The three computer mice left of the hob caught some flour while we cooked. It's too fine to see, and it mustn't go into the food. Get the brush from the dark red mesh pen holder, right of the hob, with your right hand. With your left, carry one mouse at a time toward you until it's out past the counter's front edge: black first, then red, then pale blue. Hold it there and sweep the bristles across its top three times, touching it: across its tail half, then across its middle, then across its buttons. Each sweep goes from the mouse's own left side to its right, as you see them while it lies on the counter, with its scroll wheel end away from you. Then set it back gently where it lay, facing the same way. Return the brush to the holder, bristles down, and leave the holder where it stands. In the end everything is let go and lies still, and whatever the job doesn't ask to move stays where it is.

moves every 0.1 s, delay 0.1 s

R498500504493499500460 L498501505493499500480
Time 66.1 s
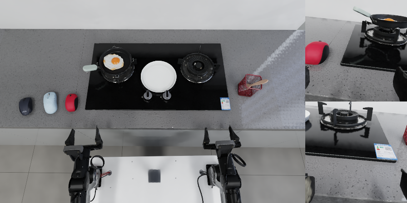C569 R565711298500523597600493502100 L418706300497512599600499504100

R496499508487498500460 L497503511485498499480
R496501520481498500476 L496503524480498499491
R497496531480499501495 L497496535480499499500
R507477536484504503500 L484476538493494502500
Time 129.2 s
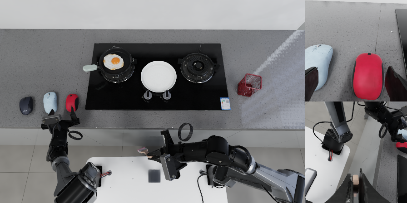C569 R488666265416555500477464590005 L387706325481534592598510517080

L468495500498493499500
L473498499498494499500
L475500498498494498500
L481500499498495499500
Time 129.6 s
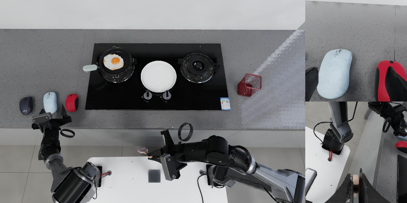C569 R488666265416555500477464590005 L378705325475535590597510523080

L481500499499495499500
L481501498498495499500
L483501498498496499500
L484501498498496499500
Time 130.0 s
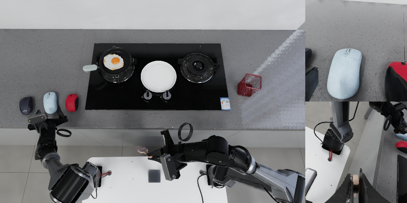C569 R488666265416555500477464590005 L374705324473536589596510525080

L485501498498496499500
L486501498499496499500
L485501498499496499500
L485501498499496498500
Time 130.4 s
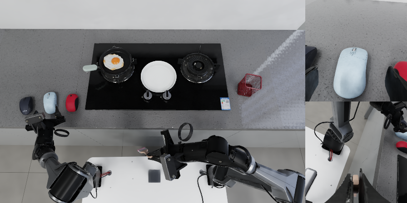C569 R488666265416555500477464590005 L371705324471537588596510527080

L486500499499496499500
L489499499499497499500
L491499500499497499500
L492499500
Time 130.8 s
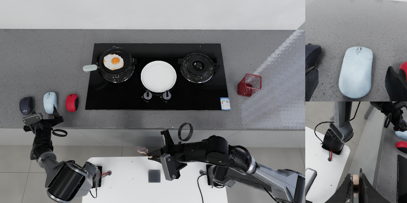C569 R488666265416555500477464590005 L369705323470538588595509528080

L493500499
L492500499499497500500
L492500499499497500500
L493501499
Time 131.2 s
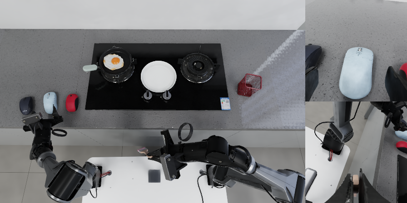C569 R488666265416555500477464590005 L369705323470538588595509529080

L495501499
L497500499
hold
hold
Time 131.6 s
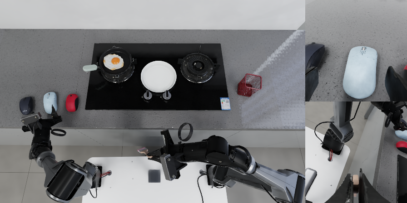C569 R488666265416555500477464590005 L368705323469539587595509530080

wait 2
L498508513499504498500
L497515524498508497500
L497518530498510496500
L501510522499508498500
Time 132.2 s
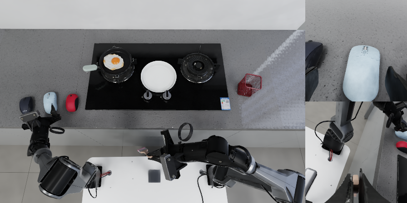C569 R488666265416555500477464590005 L365710328473543586596505527080

L503507519500507498500
L504507517500507499500
L505508517500507498500
L506503512501506500500
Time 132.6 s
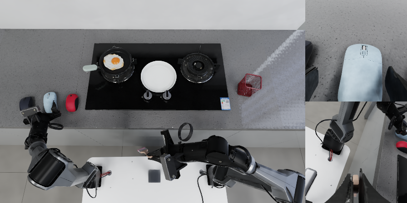C569 R488666265416555500477464590005 L364714333478546586597502523080

L506501511501505500500
L506500510501505500500
L506500510501505500500
L506500509501505500500
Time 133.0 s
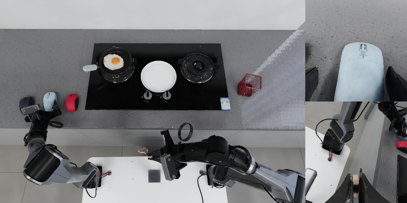C569 R488666265416555500477464590005 L363717336481547586598501521080

L507500509501505500500
L507500509501505500500
L507500508501505500500
L507497506502504501500
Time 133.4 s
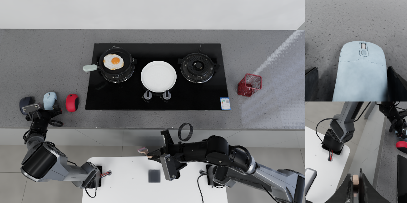C569 R488666265416555500477464590005 L363720337483549586598499520080

L508495505502504501500
L508493504502504502500
L507492504503504502500
L507492504503504502500
L507492504502504502500
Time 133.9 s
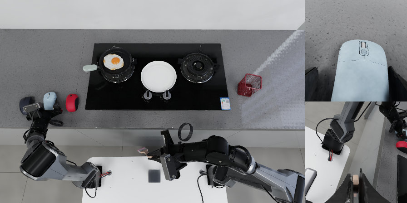C569 R488666265416555500477464590005 L363720338484549586598499519080

L506494503502503501500
L504495502
L503496501
L502497500
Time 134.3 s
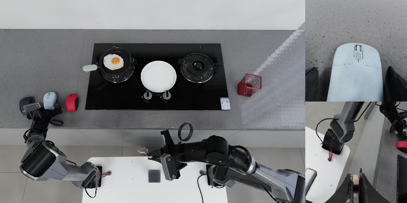C569 R488666265416555500477464590005 L365719339486547587599498517080

L501497500
L501498499
hold
hold
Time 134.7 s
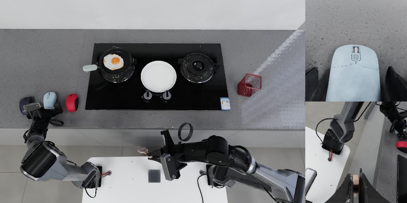C569 R488666265416555500477464590005 L365718339486547587599499516080

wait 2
L500504500
L501507500
L501507500500500500460
L501507500500499499460
L501508499499499498460
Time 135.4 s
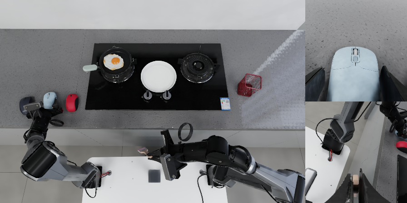C569 R488666265416555500477464590005 L365718339486546588599501515060

L501508499499499498460
L501508499499499497460
L501509499499499497460
L506494496501499501490
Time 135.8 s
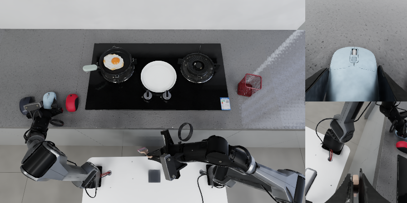C569 R488666265416555500477464590005 L365718339486545588599501516055

L512479492503500504490
L523468484505499506490
L528459479507499509490
L529460478509495506490
